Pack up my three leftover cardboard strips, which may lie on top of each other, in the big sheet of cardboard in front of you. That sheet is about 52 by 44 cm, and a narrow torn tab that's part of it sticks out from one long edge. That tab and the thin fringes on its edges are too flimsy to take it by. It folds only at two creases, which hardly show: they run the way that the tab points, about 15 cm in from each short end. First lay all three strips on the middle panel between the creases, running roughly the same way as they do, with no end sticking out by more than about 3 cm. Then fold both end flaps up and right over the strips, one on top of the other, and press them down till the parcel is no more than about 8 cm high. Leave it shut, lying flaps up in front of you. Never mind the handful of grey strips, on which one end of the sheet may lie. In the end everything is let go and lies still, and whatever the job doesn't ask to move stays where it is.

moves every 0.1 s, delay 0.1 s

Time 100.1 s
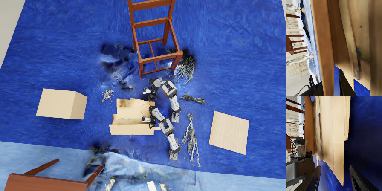C578 R516834309459558430502577563060 L518837236473563427509577563022

L487484514527493504512
L486483513527493504517
L485482513526493504512
L485480512526493503517
L485478512525494503512
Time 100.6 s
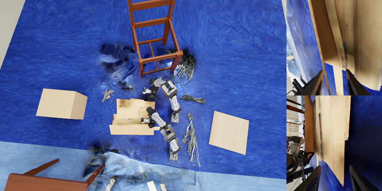C578 R516834309459558430502577563060 L519838241486586451509550586051

L484477511525494503514
L484477510525493503509
L484477507525493503500
L485476505525493502500
L485476503524494502500
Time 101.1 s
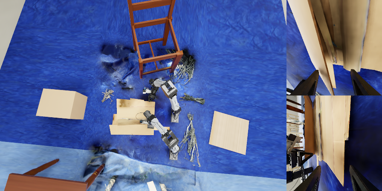C578 R516834309459558430502577563060 L519836245497597478508522597068

L485476503524494501500
L485476502524494501500
L485476501525495501500
L485480502518495504500
L486484503511495506500
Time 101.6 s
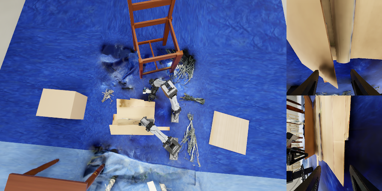C578 R516834309459558430502577563060 L519831245508599512505488599068

L486488504505495508500
L484490502502494508500
L484496506502493508500
L484501510502493508500
L483510513502493508500
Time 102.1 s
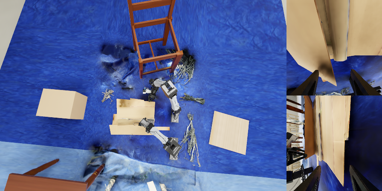C578 R516834309459558430502577563060 L519831247510598518505482598068

L483519516501493508500
L486517512500493507500
L487517509499493507500
L487517508499493507500
L487519508499493507500
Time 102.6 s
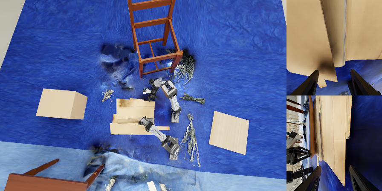C578 R516834309459558430502577563060 L518837251509597521505479598068

L487514505498493507500
L487511503498493507500
L487511503498493507500
L488512503498493507500
L488512502498493507500
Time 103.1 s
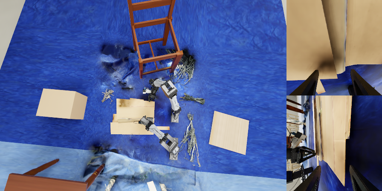C578 R516834309459558430502577563060 L518842253508597521505479598068

L488512502498493507500
L488512502498494507500
L488511501498494506500
L488510501498494506500
L488510501497494506500
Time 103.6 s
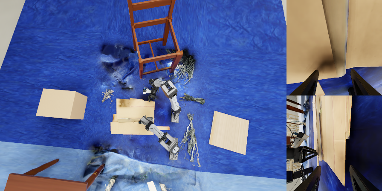C578 R516834309459558430502577563060 L518843253508597521505478597068

L488510501498494506500
L488510501498494506500
L488510501498494506500
L488510501498494506500
L488510501497494506500
L488510501498494506500
L488510501498494506500
L488510501498494506500
L488510501498494506500
L488510501497494506500
L488510501498494506500
R499509496499499500500 L488510501498494506500
R498517492498498500500 L488510501498494506500
R498524487496498500494 L488510501497494506500
R498528483494498499494 L488510501498494506500
R498520476494498499493 L488510501498494506500
R497512471494498500495 L488510501498494506500
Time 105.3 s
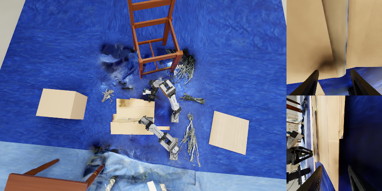C578 R516841307459558430501577563054 L518843253508597521505478597068

R497506469493500500493 L488510501498494506500
R497505470493501499495 L488510501498494506500
R497492479493501499480 L488510501497494506500
R496479488493501499482 L488510501498494506500
R494470493495501501473 L488510501498494506500
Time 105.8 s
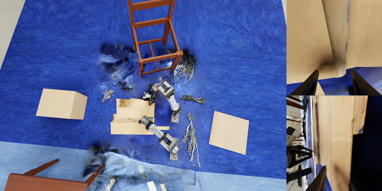C578 R517844298461555426500580560034 L518843253508597521505478597068

R494462490494501502480 L488510501498494506500
R493468490495501503480 L488510501498494506500
R492477491496501504488 L488510501497494506500
R492487495499500504494 L488510501497494506500
R493494498 L488510501498494506500
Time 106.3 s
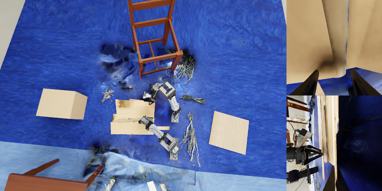C578 R517836296460551424502584554004 L518843253508597521504478597068

R493494498 L488510501498494506500
R493494498 L488510501497494506500
R493494498 L488510501497494506500
R494494498 L488510501498494506500
R495495499 L488510501498494506500
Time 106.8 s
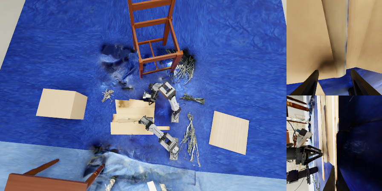C578 R516836296460551424502583555004 L518844253508597521504478598068

R496496499 L489509501498494506500
R497496500 L490509501498494506500
R497496500 L489509501498494506500
R497497500 L490510501498494506500
R497497500 L490510501498494506500
R497497500 L490510501498494506500
R497497500 L490509501498494506500
R498497500 L490509501498494506500
R498497501 L490509501498494506500
R498497501 L490509501498494506500
R498498501 L490509501498494506500
R498498501 L490509501498494506500
R498498501 L490509501498494506500
R498498501 L490509501498494505500
R498498501 L490509501498494505500
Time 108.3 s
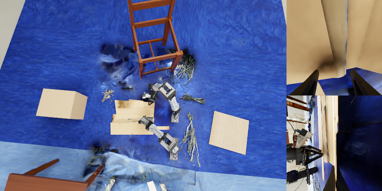C578 R516835295460552424501583556003 L517844253507597521504478598068

R499499501 L490509501498495505500
L490509501498495505500
L490509501498494505500
L490509501498495505500
L490509501498495505500
L490509501498495505500
R499495498505500500498 L491495496498494505500
R499491494510500500498 L490481492498494505500
R501487491514501499498 L490468489499494505500
R504492490516500497498 L489461481500494506500
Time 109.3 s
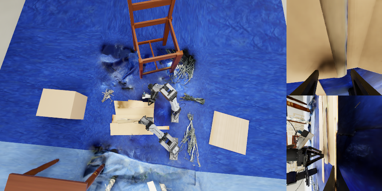C578 R514831294457553427498580559003 L519842252508598520505479598068

R510501491518500493498 L481455478502494509500
R514509492519500490498 L477453471502493511500
R516513493521500488498 L478459464501493511507
R517518494524500487498 L481465460500494510507
R518521496526500486498 L482469458500494510500
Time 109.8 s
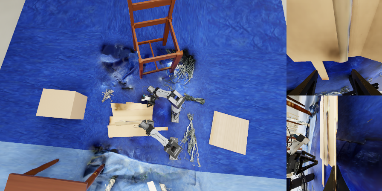C578 R510820287452559435494571570003 L519829243510597523504477597073

R519525499528501485498 L482472456499494510500
R520528502530501485498 L483474454499495510500
R521531504532502484498 L483476453498495509500
R521534506534503484498 L484478452498496509507
R521536509535504484498 L485480452498497510507
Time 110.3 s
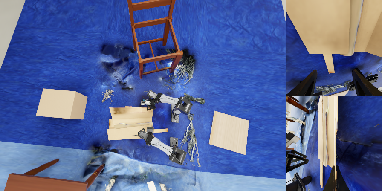C578 R510814279451567444492560579003 L518821227510596526501474597076

R521538512536505484498 L487481451497497510500
R520539514537505485498 L488483450497497509500
R520539516538506485498 L488484448496497509500
R520539518538507486498 L489486448495497508500
R519538519539507487498 L489486448495498508506
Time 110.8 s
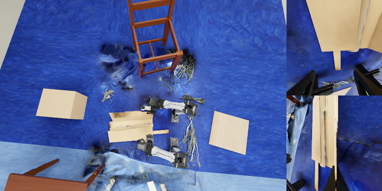C578 R510813270452578459492543590003 L517817210509595529500471596081

R518537521539507487498 L488486447495498509506
R517536522539508488498 L486485447494499510500
R517535523539508489498 L485484446494499510500
R517534524539509490498 L483483445493499510500
R517533524539509490498 L482485443492499510500
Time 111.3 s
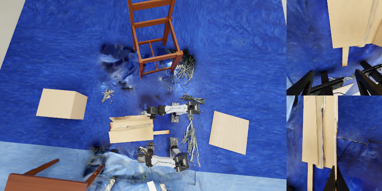C578 R511814263454586478492521597003 L518814193509594532499468595087

R516532525539509491498 L485488443492499508506
R515531527539509491498 L487490441491499506506
R512528528538509493498 L488490441491499506500
R510525528540508494498 L490491454490499505500
R509523527542508495498 L492492468489499505500
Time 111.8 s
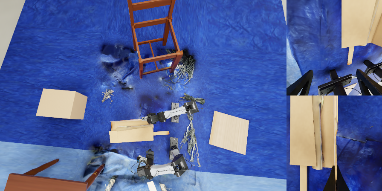C578 R512818257456590497494500600003 L515812176505593536500464593092

R508522527544508496498 L493493478489499503500
R508520527545508498498 L493493479489497503500
R507518528545507499498 L493493479489496503500
R505516529545506500498 L493493479489495502500
R504515530545505502498 L495494481490495502500
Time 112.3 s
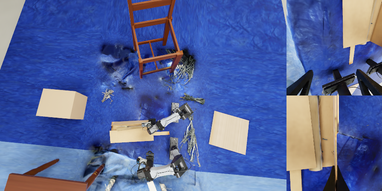C578 R513823250460589521495475597003 L515812174504594534503466594092

R504517531545505502498 L497496486492496501500
R503519533546504502498 L499497491494497501500
R503521533546504502498 L498496495496498502500
R503518539539503502498 L498497497
R503518541536503502498 L498499499
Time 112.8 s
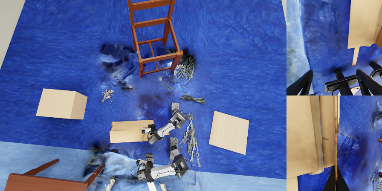C578 R514826243460580545496449586003 L514811170502596527500473596092

R503519543536503502498
R503520542537503502498
R503518545533503502498
R503518546532503502498
R502518545531502502498
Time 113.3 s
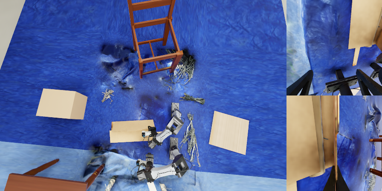C578 R514828240460573555497439579003 L514810169502596526500474596092

R500500500500500500498 L500500500
R500500500500500500498
R501499505
R498502510505500500498
R497503513508499501498
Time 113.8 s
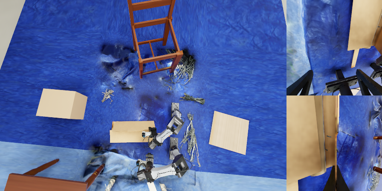C578 R515827237463577552497443582003 L514810169501596526500474596092

R496503513508499501498
R496505509512499501498
R496507506517499501498
R496509502520499502498
R496511501521498503498
R495511500522497503498
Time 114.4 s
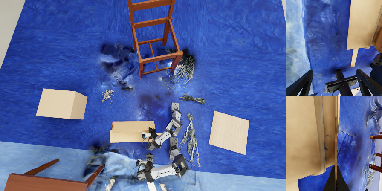C578 R516828236466574558498437578003 L514810169501596526500474596092

R494512500524495503498
R493514502524494503498
R493513504523493503498
R492512506521493503498
R492512507521493503498 L502501503
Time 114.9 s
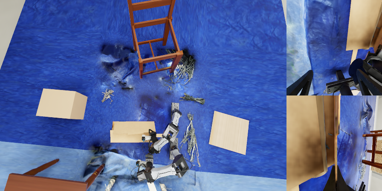C578 R516831232468565569499427568003 L513810168500597525500475597092

R493513507521493503498 L503501504
R493513507521493503498 L503502504
R493512508519492503498 L502502502
R492510510516492503498 L503502501
R492509510514492503498 L503502502
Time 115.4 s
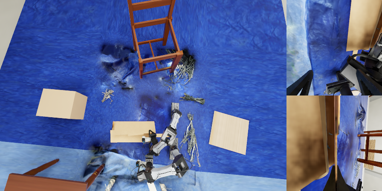C578 R516833230468557576499420560003 L513810168499597526500474597092

R492508510513492502498 L503502502
R491508511513493502498 L503502502
R491508511513492503498 L503502502
R491508510513492503498 L503502502
R491507510512493502498 L502502502
R491505509510494502498 L501502501
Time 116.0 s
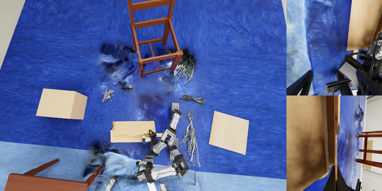C578 R517834231467554577498418557003 L513810168500597526499474597092

R492504508509494502498
R492503508508494502498
R492503508508494502498
R492503508508494502498
R492503508508494502498
R492503508508495502498
R491503508508495502498
R491503508508494502498
R492503507507494502498
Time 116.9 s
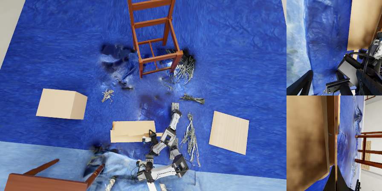C578 R517835231466552578498417555003 L513810169500596526499474596092

R492502506507495502498
R493501506506495502498
R493501505505496502498 L499498500
R494500504504496502498 L499498499
R494500504504496502498 L499498499
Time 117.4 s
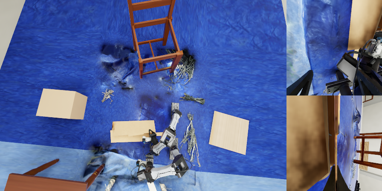C578 R516835232465550579497415553003 L514811169501596527499473596092

R494500504504496502498 L499498499
R494500504504496502498 L499498499
R494500504504496502498 L499498499
R494500504504496502498 L499498499
R494500504504496502498 L499498499
R494500504504496502498 L499498499
R494500504504496502498 L499498499
R494500504504496502498 L498493487
R494500504504496502498 L497488475
R494500504504496502498 L494486465
R494500504504496502498 L491487458498500503500
R494501502497498500514 L493492470497501502500
R494502500489499499511 L495496481497502502500
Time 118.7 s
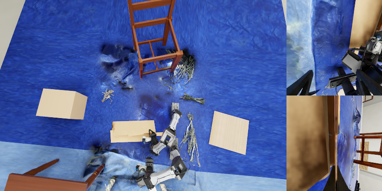C578 R516835232465550579497415553003 L513806162502596529498471596092

R494500498483501497518 L497499490497502501500
R494493494478504497510 L497500490
R495490490476504496516 L498500491
R496488489475504496512 L498500491
R496486488475503496517 L498500492
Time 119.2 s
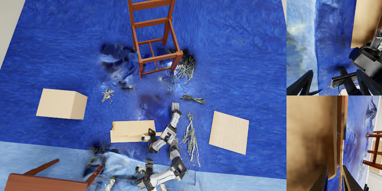C578 R516840231471568567494429570032 L513805159501596527500473596092

R496485487475503496512 L498500494
R496483487475502496517 L499500496
R496481487475502497512 L499500498
R495479487475502497516
R495478487475502497511
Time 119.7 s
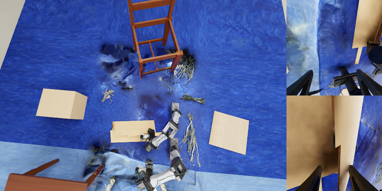C578 R517840227483589543493455589060 L513805157501597526500474597092

R494477490475501497505
R494476494476501497500
R494476495475500497500
R494476495475500497500
R494476496475499498500
